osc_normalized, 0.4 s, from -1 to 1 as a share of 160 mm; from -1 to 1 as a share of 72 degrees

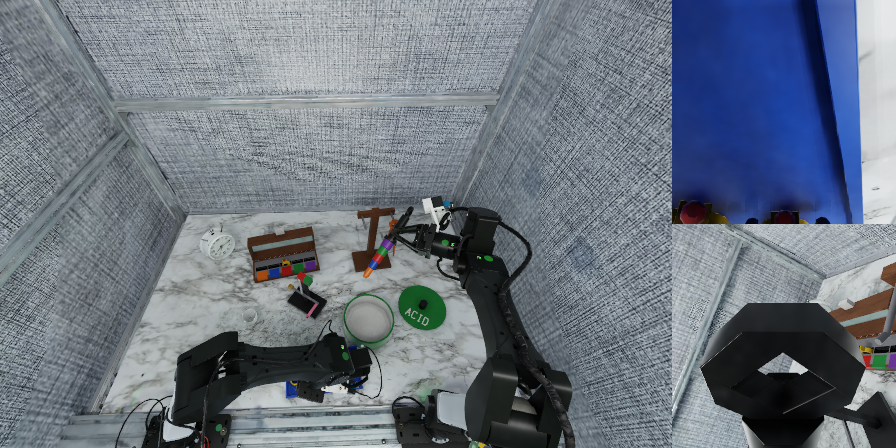R 359 -222 318, 45 88 -13, 36 -32 -88, 20. L 102 22 22, 7 36 -93, -98 19 0, 26. Camera -61 -66 846, 66 -1 -76, -3 -100 -1

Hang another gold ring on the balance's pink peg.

[0.000, 0.000, 0.000, 0.000, 0.000, 0.000, 1.00, -0.001, 0.004, -0.004, 0.000, 0.000, 0.000, 0.43]
